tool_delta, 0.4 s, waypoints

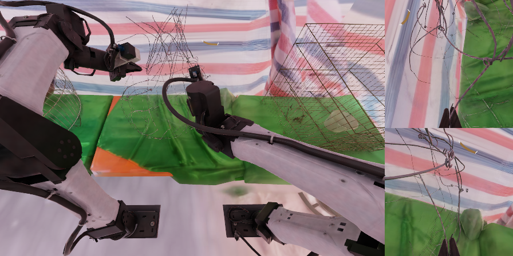R 43 323 343, 3 30 95, 94 -32 7, 1. L -198 284 423, 66 56 49, 11 58 -81, 0. Camera 549, 1 86 51, 100 -1 0

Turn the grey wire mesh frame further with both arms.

R489503496497499500538 L499506505499505501540
